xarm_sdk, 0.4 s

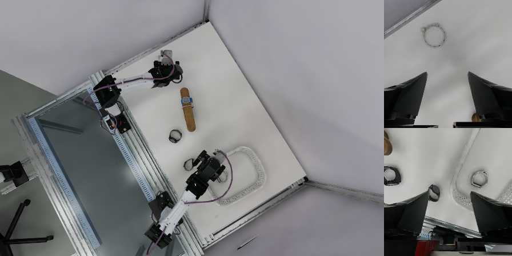R 308 -188 177, 51 21 -83, 37 -93 -1, 85. L 387 370 97, 40 59 -70, 84 -54 2, 84. Camera 246 -106 1397, 7 10 -99, 86 -51 1
right.set_servo_cartesian([308.1, -187.9, 177.0, -179.5, -33.7, 21.1])
right.set_gripper_position(850)
left.set_servo_cartesian([386.9, 369.7, 97.3, 178.2, -45.6, 58.6])
left.set_gripper_position(842)

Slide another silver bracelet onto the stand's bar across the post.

right.set_servo_cartesian([309.8, -190.9, 179.9, -179.7, -34.0, 20.3])
right.set_gripper_position(845)
left.set_servo_cartesian([402.9, 431.8, 81.7, 179.3, -65.3, 65.8])
left.set_gripper_position(850)
